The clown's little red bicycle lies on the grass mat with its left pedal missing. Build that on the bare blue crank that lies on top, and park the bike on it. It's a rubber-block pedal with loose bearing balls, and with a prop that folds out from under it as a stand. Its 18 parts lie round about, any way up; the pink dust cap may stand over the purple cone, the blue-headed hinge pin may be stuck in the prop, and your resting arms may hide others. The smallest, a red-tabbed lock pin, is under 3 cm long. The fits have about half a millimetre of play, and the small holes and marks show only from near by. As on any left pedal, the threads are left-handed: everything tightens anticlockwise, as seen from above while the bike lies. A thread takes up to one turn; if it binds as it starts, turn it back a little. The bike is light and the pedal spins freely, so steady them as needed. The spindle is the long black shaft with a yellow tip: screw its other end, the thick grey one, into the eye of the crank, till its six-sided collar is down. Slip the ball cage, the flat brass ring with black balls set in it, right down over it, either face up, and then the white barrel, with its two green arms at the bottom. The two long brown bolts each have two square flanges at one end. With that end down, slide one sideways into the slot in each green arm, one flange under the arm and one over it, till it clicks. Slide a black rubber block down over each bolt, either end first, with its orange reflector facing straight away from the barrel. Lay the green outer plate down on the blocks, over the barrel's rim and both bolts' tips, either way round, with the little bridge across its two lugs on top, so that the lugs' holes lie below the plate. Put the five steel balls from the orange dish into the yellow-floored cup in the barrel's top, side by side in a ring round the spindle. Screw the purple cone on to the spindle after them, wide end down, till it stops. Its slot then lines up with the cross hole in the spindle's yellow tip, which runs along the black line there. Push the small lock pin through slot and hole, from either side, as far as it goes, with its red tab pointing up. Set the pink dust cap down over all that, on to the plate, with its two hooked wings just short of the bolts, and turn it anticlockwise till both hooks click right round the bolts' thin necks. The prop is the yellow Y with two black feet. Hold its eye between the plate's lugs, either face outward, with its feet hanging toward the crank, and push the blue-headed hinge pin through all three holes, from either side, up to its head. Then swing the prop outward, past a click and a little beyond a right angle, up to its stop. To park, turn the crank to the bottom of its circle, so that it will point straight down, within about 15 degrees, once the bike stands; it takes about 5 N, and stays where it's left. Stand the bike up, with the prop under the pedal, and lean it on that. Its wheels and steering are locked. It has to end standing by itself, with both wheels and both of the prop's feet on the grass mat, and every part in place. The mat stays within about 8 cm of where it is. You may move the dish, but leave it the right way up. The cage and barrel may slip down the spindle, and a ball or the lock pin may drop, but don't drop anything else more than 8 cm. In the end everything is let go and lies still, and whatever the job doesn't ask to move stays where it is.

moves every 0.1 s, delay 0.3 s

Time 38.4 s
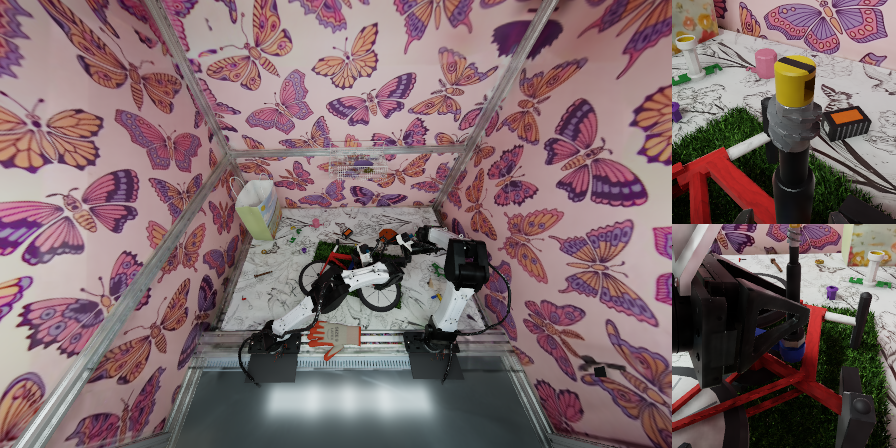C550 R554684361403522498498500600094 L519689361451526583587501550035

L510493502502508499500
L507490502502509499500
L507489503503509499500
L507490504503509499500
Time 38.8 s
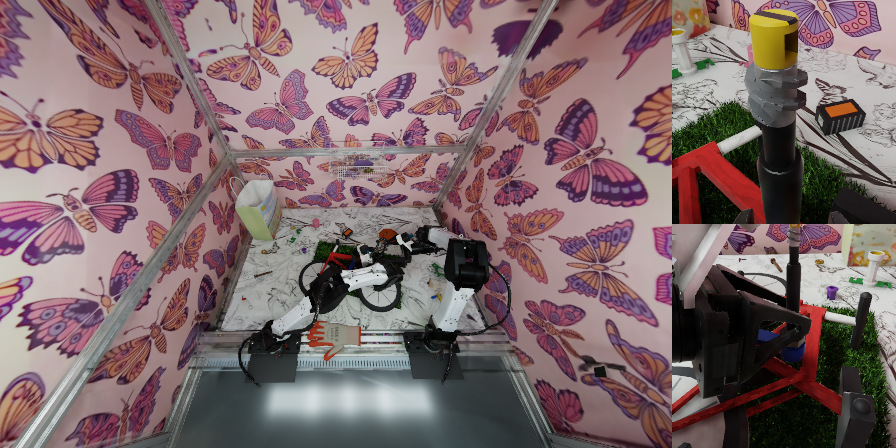C550 R554684361403522498498500600094 L520691362454527585588501547035

L509490505503508499500
L508491506503508499500
L508491506503508499500
L506491505503508499500
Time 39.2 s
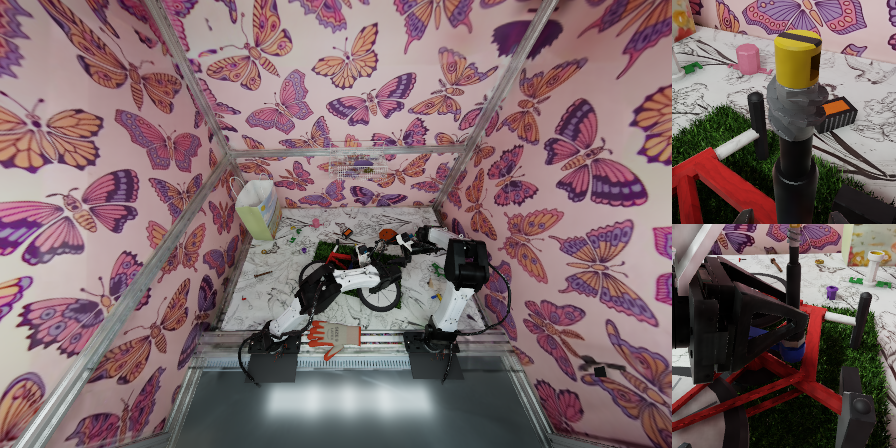C550 R554684361403522498498500600094 L519690362461528588591501540035

L508489505504508498500
L510489505504509497500
L511489505503510497500
L512489505503512496500
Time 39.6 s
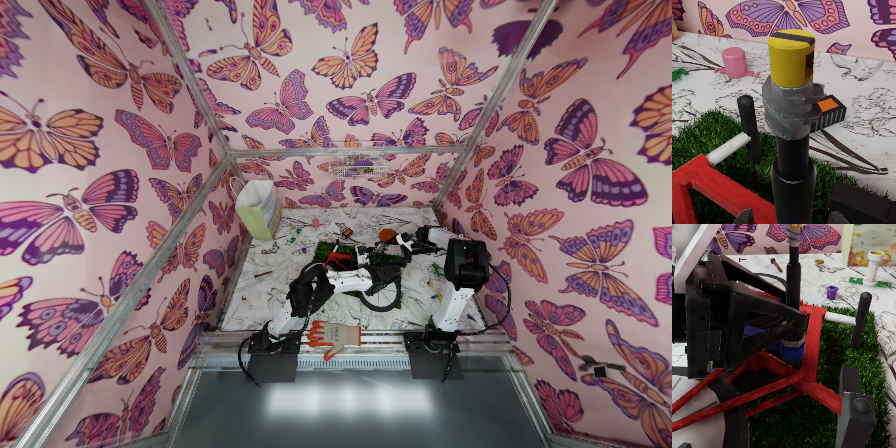C550 R554684361403522498498500600094 L519690362467527590594502534035

L513488505502514495500
L516487506503518494500
L520484507503521493500
L518485507503524494500
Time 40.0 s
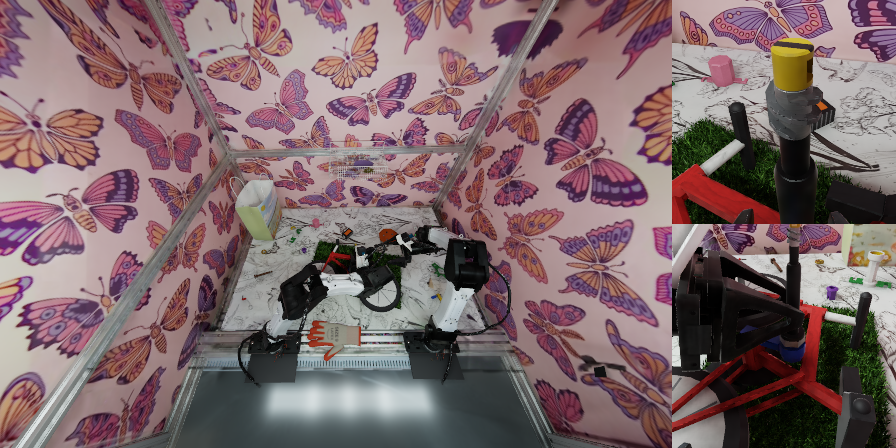C550 R554684361403522498498500600094 L518689361475525594597503525035

L516485506504526494500
L514486504504527495500
L515485503504528495500
L517483503505529494500
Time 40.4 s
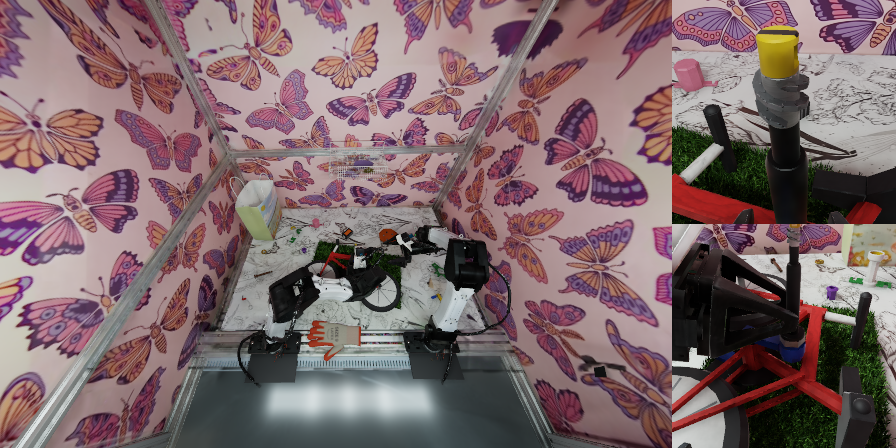C550 R554684361403522498498500600094 L519690361489526596599503510035

L517483502505529494500
L517483501505529494500
L518483499505530494500
L518482498506530494500
